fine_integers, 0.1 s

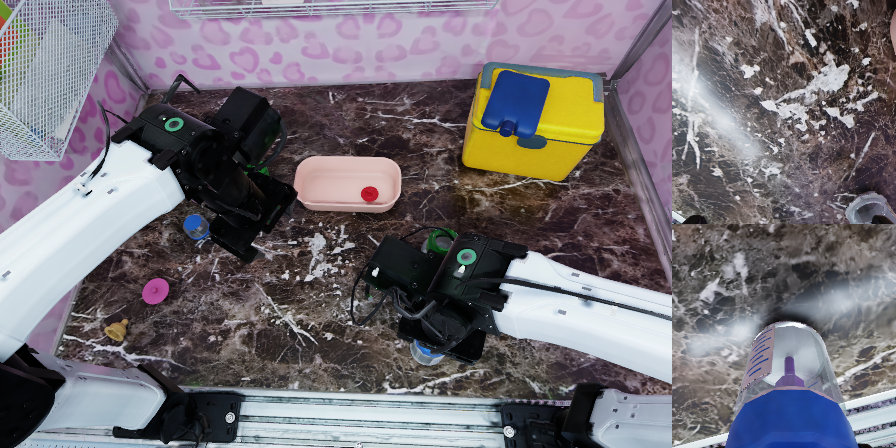R 116 -100 107, -1 0 -100, -33 -94 1, 52. L 252 142 180, 10 -13 -99, 84 -52 15, 70. Camera -4 -8 699, 46 9 -88, 4 -100 -8
11584,-9982,10716,30917,-5324,-178,5237,25164,14160,17981,26007,14486,263,7026

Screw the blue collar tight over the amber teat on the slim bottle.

11447,-10225,10722,30843,-5363,-213,1096,25842,15165,17360,26338,14571,1247,7114
